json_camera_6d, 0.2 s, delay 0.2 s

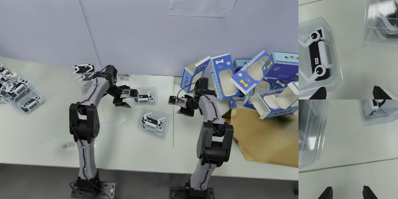R 163 50 988, -45 24 86, 18 -92 35, 41. L -106 10 1013, 59 43 68, -19 89 -40, 63. Camera 960, -1 -55 -84
{"right": {"position": [0.163, 0.050, 0.988], "rotation": [-0.874, -0.316, -0.370, 0.185, -0.918, 0.350], "gripper": 0.041}, "left": {"position": [-0.106, 0.010, 1.013], "rotation": [0.786, -0.110, -0.608, -0.188, 0.895, -0.405], "gripper": 0.063}}

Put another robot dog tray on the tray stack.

{"right": {"position": [0.151, -0.007, 1.010], "rotation": [-0.903, -0.201, -0.380, 0.113, -0.964, 0.242], "gripper": 0.041}, "left": {"position": [-0.129, -0.029, 1.029], "rotation": [0.855, -0.124, -0.504, -0.077, 0.930, -0.360], "gripper": 0.062}}
